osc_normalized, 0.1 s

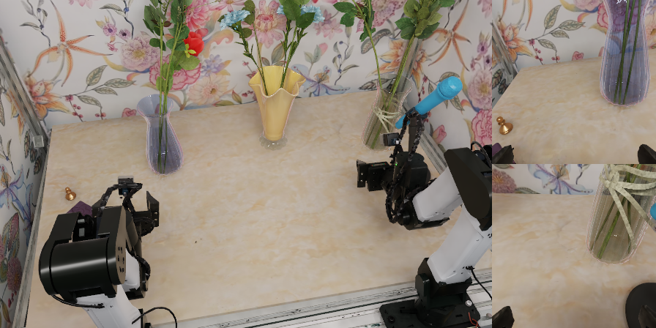R 372 -322 90, 94 -9 -32, -8 -100 6, 94. L 344 311 117, 99 6 -13, 3 -98 -17, 94. Camera -303 147 864, 68 -12 -72, -18 -98 0

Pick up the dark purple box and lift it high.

[0.000, 0.000, 0.000, 0.000, 0.000, 0.000, -1.00, -0.014, 0.033, -0.014, -0.027, 0.018, 0.094, -1.00]
